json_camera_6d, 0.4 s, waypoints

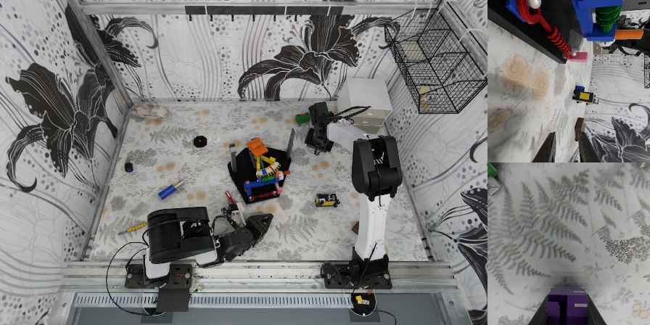R 297 -70 1065, 16 17 97, 91 36 -21, 30. L 82 189 883, 70 -38 60, 24 -67 -70, 20. Camera 903, -1 -52 -86
{"right": {"position": [0.297, -0.070, 1.065], "rotation": [0.383, -0.919, 0.095, 0.909, 0.356, -0.215], "gripper": 0.030}, "left": {"position": [0.082, 0.189, 0.883], "rotation": [-0.671, -0.636, 0.381, 0.235, -0.670, -0.705], "gripper": 0.020}}

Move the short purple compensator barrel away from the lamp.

{"right": {"position": [0.305, -0.076, 1.053], "rotation": [0.430, -0.902, 0.025, 0.875, 0.410, -0.256], "gripper": 0.000}, "left": {"position": [0.082, 0.189, 0.883], "rotation": [-0.671, -0.637, 0.380, 0.236, -0.669, -0.705], "gripper": 0.020}}
